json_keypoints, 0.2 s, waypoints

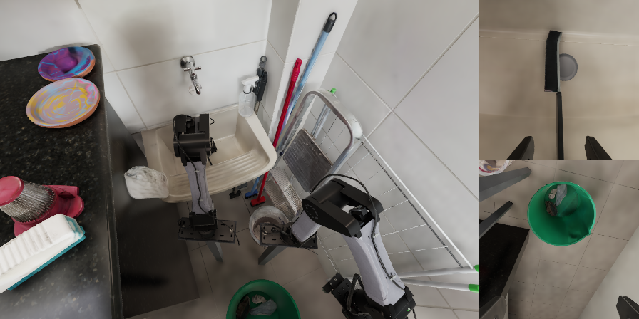R -202 -279 267, -8 11 -99, -79 -61 -1, 92. L 394 222 150, 42 12 -90, 45 -89 10, 43. Camera -182 39 1055, 51 1 -86, 6 -100 2
{"right": {"points": [-192.7, -292.5, 385.5, -157.8, -245.0, 267.0, -246.0, -313.3, 266.2]}, "left": {"points": [343.7, 208.2, 258.2, 408.1, 194.2, 153.1, 379.6, 250.0, 147.0]}}

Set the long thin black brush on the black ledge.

{"right": {"points": [-191.8, -292.0, 385.4, -157.4, -244.7, 266.6, -246.1, -313.1, 266.5]}, "left": {"points": [351.3, 208.9, 233.1, 415.5, 196.2, 127.9, 387.5, 251.1, 122.3]}}
